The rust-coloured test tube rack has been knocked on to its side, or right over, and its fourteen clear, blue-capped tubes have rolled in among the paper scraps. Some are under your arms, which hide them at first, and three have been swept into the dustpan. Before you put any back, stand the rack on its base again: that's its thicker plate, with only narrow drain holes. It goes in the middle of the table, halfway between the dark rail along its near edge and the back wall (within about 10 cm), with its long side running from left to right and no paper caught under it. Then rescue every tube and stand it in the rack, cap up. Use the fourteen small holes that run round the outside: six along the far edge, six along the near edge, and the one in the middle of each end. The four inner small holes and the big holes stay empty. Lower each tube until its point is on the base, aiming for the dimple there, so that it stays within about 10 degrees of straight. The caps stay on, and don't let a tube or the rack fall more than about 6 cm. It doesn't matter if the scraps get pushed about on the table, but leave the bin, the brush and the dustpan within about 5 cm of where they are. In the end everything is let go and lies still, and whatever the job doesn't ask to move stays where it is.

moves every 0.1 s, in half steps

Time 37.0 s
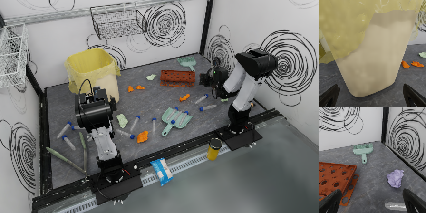C544 R572676495490525596599506509094 L428667433472508596596504528094

R506502505495504504500 L518502509500502492500
R509502510488508510500 L533506517501502483500
R513500515484514516500 L555508529501504470500
R515486522484518522500 L564504537503502463500
R513484521487516519500 L546502534504498467500
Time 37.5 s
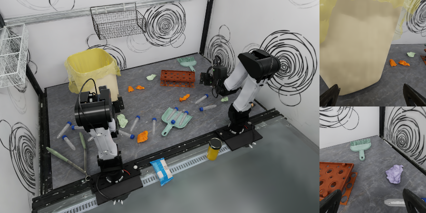C544 R573678497493533594599511504094 L439668437479512597597492522094

R518492517484518517500 L546502534503494463500
R519498515483520518500 L551506535502494460500
R520492517484518517500 L551502535503494461500
R520486517487520519488 L555504535502496460489
R520484517485520519488 L555506535501494458489
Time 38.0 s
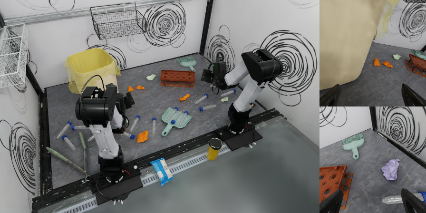C544 R576679499498544590598520492086 L452670443484516597593470520086

R516484516486518517493 L554506533501494462493
R517482516484518517489 L559504534502494460489
R517484514485518519489 L561504535502494460489
R516482512485518519494 L559504534501494462494
R514482510485516519488 L563504533500494460489
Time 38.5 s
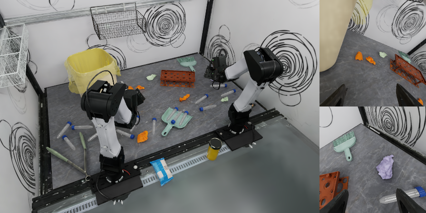C544 R579679501504554584594526479070 L467671449490519598584449519070

R512482511485516519488 L565504532500494458489
R510482512485516519494 L565508532500494460494
R509484510485516519489 L567510534500494460489
R511488509483516518489 L569510533500492460489
R511492507483514518494 L568506531500492460494
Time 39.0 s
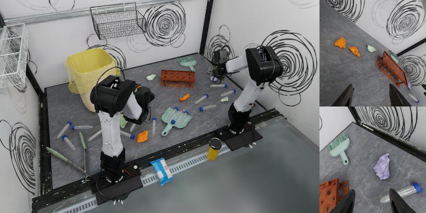C544 R582676503506562578589533467051 L482673455495521598570431518052

R511496507480514517489 L570504530500494460494
R510498505478514517489 L569508533500492460494
R510498505480514517494 L568512531498492461500
R510496505481516519500 L573514532498494461500
R509496503479516519500 L573514532498494461500
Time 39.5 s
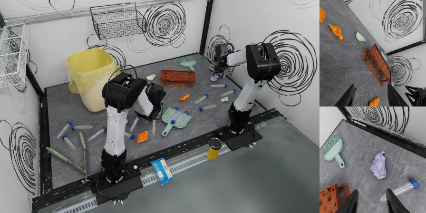C544 R585676505507571570582536455041 L498674461500521598551416518046

R509496503480516517500 L571514532499494463500
R509494503480514517500 L573518532499494463500
R509496501478514517500 L573520534498492461500
R509496501478514517500 L570518535499492463500
R509496501478516517500 L567518540500492460500
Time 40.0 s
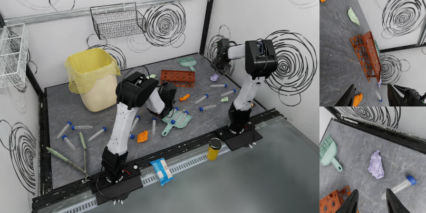C544 R587675507506579561574537443041 L514677468505520598529406518046

R508496500478516517500 L564520545500492460500
R510496499478516517500 L560522546499494463500
R510496499477516520500 L551522557498494465500
R511496496475518520500 L539520563499494469500
R507496496478514517500 L527516554499494475500
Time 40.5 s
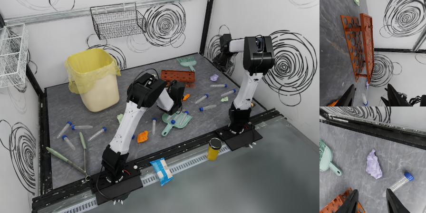C544 R590674509504586550563537432041 L526680478506517598506402517046

R506496492478514517500 L515518548497498484500
R503498491478514515500 L504520545496498493500
R506496494479514515500 L500516546
R504498492483510512500 L497514539
R503498491485508511500 L499514530
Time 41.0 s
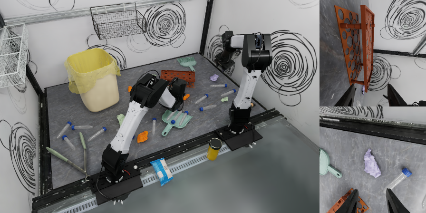C544 R591673509501591542555534424041 L527681486506517598501402517046

R501498491488506508500 L501516525
R500496494490506507500 L501514525
R501494496490506507500 L500514525
R501494496490506507500 L498512526
R501494497490506507500 L498512528
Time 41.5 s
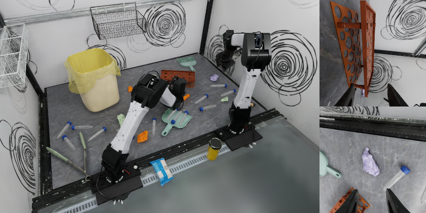C544 R592673509499593538552533421041 L528682490506518598501402518046

R501496496491504505500 L498512521
R500496494493504504500 L498510515
R498496494495502504500 L499510509
R499494496 L499506509
R499496498 L499506509
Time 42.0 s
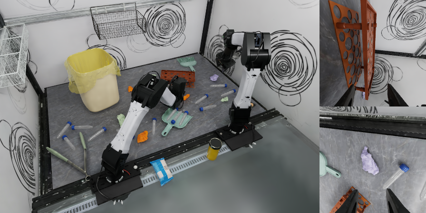C544 R592673509498593536550532419041 L528683491506518598501402518046

L499506509
L498506507
L497506505
L499502503
hold
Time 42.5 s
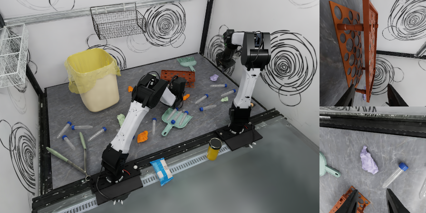C544 R592673508497594534549531419041 L528684492506519598501402519046

hold
hold
R505500496496506501500 L500504521500502500500
R510502491491512505500 L500512540498502501500
R516506483485518507500 L500516554
R518510476480522510500 L498522555
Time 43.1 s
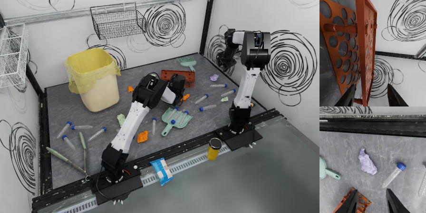C544 R594673508497595531544529415041 L528684499506518598500402518046

R516514470476524512500 L503524549495502506500
R515514468476526512500 L507522544495502506500
R515514466474526512500 L506516527495502506492
R512514465474526512500 L504512511495502506492
R513516467474526512500 L500510500497502505487
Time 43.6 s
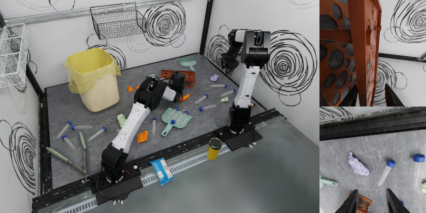C544 R598674505495598520527521406041 L528687506506520598501402520037

R511518463473526513500 L499506498499502503491
R512518465473526513500 L501494504499502503487
R510518465473526513500 L501484510499500503491
R509520468473526513500 L501476516501500502487
R506524467471526515500 L500470521501500502491
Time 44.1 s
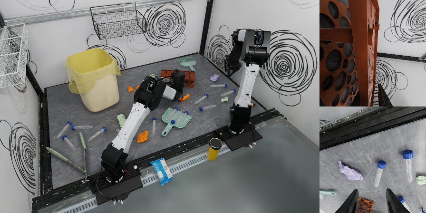C544 R602677503491599509510510401041 L529685507507521598501402521016

R504536472474522512500 L500478515501500502490
R499546475478516511500 L499488509501500502495
R493556479485508507500 L499496503501500502489
R492562482489504505500 L500498500500500500490
R494550481492502502500 L500498500500500500491
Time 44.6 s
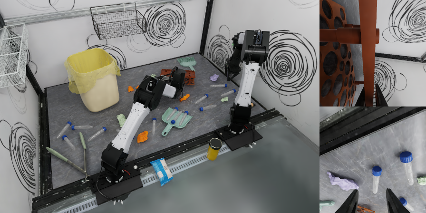C544 R603685501487599502502502400041 L529683509506521598502402521010

R495534485492502502500
R496518487 L500476500
R495514485494500502500 L500452500
R497514482494500502500 L497434499502500506491
R496514480492500502500 L497416497502500514491
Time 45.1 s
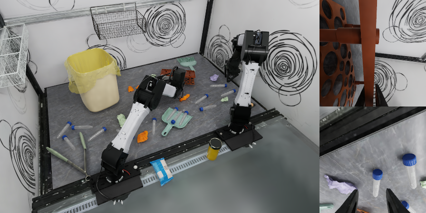C544 R602687502486599502501502400041 L529683509506522597503402522010

R497512482494500502500 L491402492505500528491
R498508486 L488390489508498539491
R497506490 L483382486511498549491
L480378483514496552491
L479378479515496554491
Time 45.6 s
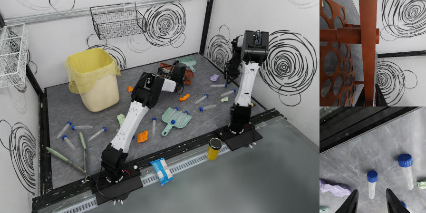C544 R602688499486599499501500400041 L526675508502524597529407523010

L476382476515496554491
L473390475513496555491
L477398474511496555491
L480406475511496555491
L482410474512496557491
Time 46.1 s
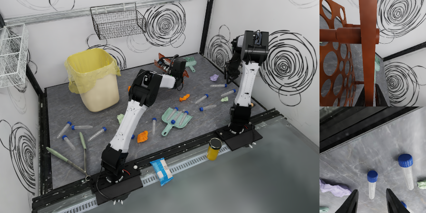C544 R602688500486599500501500400041 L522667506494522597559422521010

L482416474512496557491
L482420476511496555491
L482420476511496555491
L483418478512494553491
L483418478512494553491
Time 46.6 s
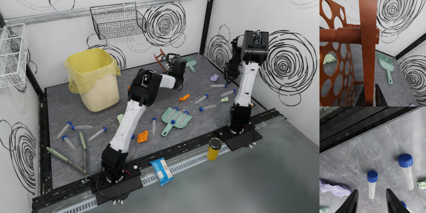C544 R602688499486599500501500400041 L519666504487522597584450522010

L485418479514496552491
L483420478514496552491
L483422478514496550491
L483422480514496550491
L485422479512496551491
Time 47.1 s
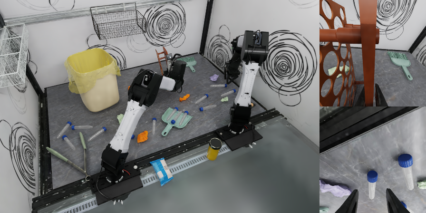C544 R602688499486599500501500400041 L515668502481519596596484522010

L485424479511496549491
L485426478511496549491
L483430478511496549491
L485430478509496550491
L483430478509496548491
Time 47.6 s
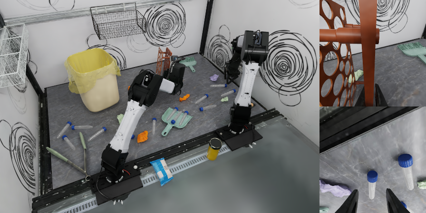C544 R602688499486599500501500400041 L512670500477516596596520520010

L483432478509496548491
L482438476507498548491
L482438476504498547491
L480440477504498545491
L478438476504498545491
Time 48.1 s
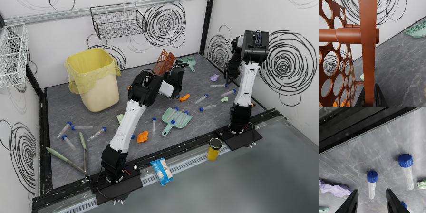C544 R602688499486599500501500400041 L509674498474515595583554514010

L477440472501498544491
L476442470499500542491
L470444465496500541491
L467446462494500540491
L462450459491500538491
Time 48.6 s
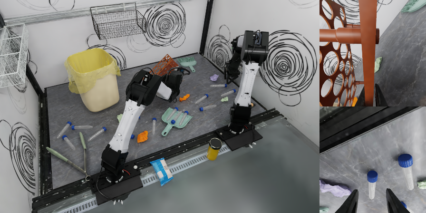C544 R602688499486599500501500400041 L505677492473519594562578502010

L458454459489500537491
L455462455484500536491
L455470455480500538491
L459476454478502538491
L460482454476502537491
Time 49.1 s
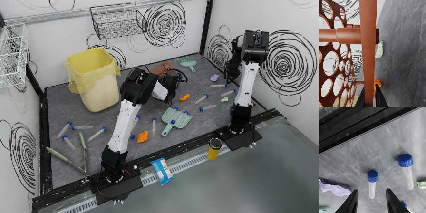C544 R602688500486599500501500400041 L498679484470528591539591485010

L461490456474502537491
L464494459475502535491
L472488469482500524491
L476488476486500521491
L479486479485500519491
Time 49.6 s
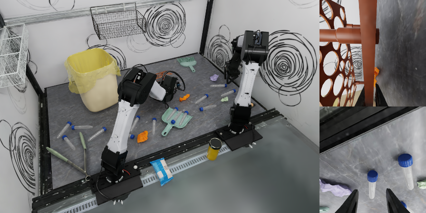C544 R602688500486599500501500400041 L493685478467538586518592466010

L483478484492498513491
L486478488498496507491
L492474494506496500491
L493474498510496497491
L493480498511496496491
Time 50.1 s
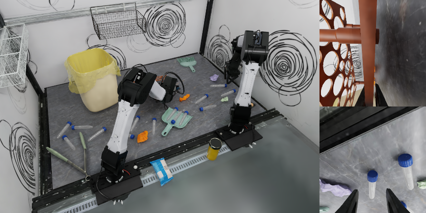C544 R602688500486599500501500400041 L492687477465542584512591460010

L493486498511494496491
L493492498511494495491
L493494498511494495491
L492494496510494497491
L492496496510494497491
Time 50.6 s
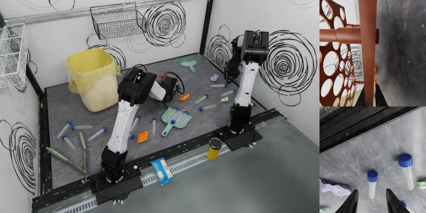C544 R602688500486599500501500400041 L492687477466541585513591461010

L492496494508494498491
L492494494508494498491
L492494494508494498491
L492494494508494498491
L495490497505496496491
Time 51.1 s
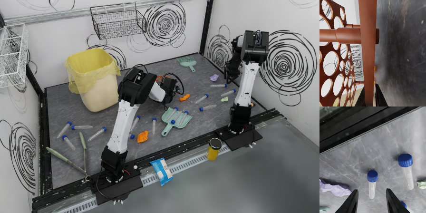C544 R602688500486599500501500400041 L492688477465540585513592462010

L497490499505496496491
L500490500
L500492500
L500494500
L502494499
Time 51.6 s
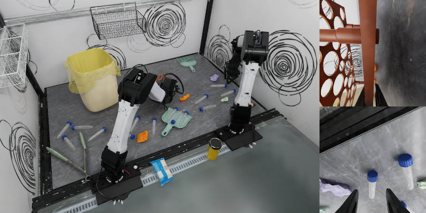C544 R602688500486599500501500400041 L491687477464539585515592464010

L502494499
L502494499
L502494499
L502496499
L500496500
L500496500
L500496500
L502496499
L502496499
R498518501 L500508500
R494532502 L500516500
R494534502497500499500 L500518500
R499534504 L501522502
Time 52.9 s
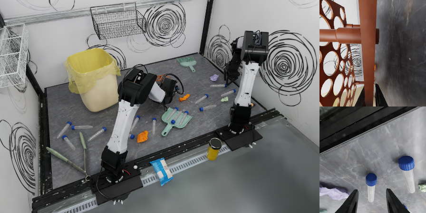C544 R602690499486599500500500400041 L491688476464538585515592465010

R497538505 L501528502
R496544501 L503534501
R497544499 L502538499
R497542499 L500542500494502502504
R497544499494500502500 L499546498490502501500
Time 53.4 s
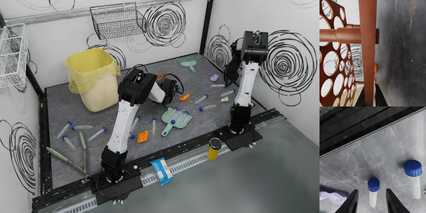C544 R602693500486599502500502400041 L491687477464537586516593467010

R497542497494500502500 L499546498490502501500
R497536497494500502494 L501548497487502500507
R497532497494500500494 L499550498485502498500
R497528499492500500494 L499552498483502499514
R497528497492500500500 L500548500480502498500
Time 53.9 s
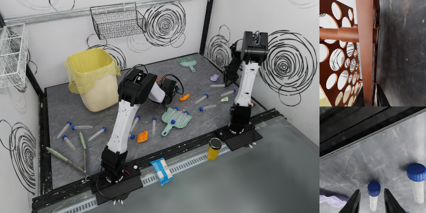C544 R602695500486599502500502400033 L491689476465540585517592464018

R496528495492498500500 L501544504482502497496
R497520497 L502542506482502497490
R498508501 L499538504485502498495
L501538504487502500500
L499536503487502500500
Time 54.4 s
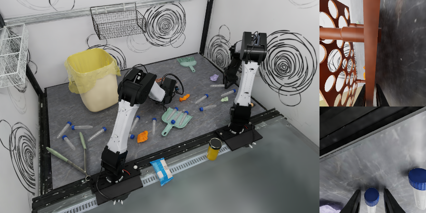C544 R602698499485599499500499400033 L491691476465544583519590460012

L499532504489502499500
L499532504492502500500
L500528506492502500500
L499528504492502500500
L501526502492500502500
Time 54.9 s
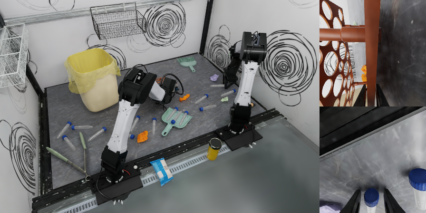C544 R602698499485599499500499400033 L491693476466546582519589458012

L499518498
L499510498
L499504498
hold
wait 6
R500500500500500500494 L499504498497500499500
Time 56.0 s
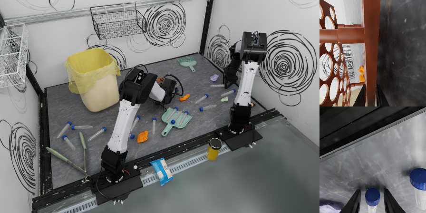C544 R602698500486599499500499400032 L491694476466547581519588456013

R500500500500500500494 L499504498495500497500
R500500500500500500478 L499506498492500496507
R500500500500500500480 L499508498490502495507
R500496500500500500488 L500508500490502495508
R500492500500500500489 L501504504492500494500
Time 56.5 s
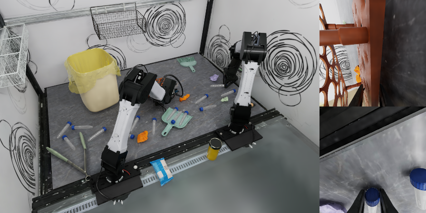C544 R602698500486599499500500400020 L491696475466552578519585451022

R500472500500500500489 L502498506496500493500
R499456496 L501496504500500494500
R496432493503496501490 L501494504
R491414490509490503490 L501492504
R478408490519478507490 L507492489
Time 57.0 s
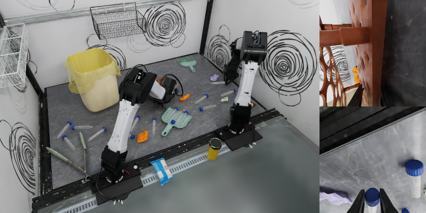C544 R602691500486599500503500400020 L491697475467555577520584449023

R469408493528468510490 L514492472
R455422497533462513490 L520490458
R448438495534458515490 L524486449
R443454493534456516490 L524474444499500498500
R441456499536456516490 L520464443497498497500
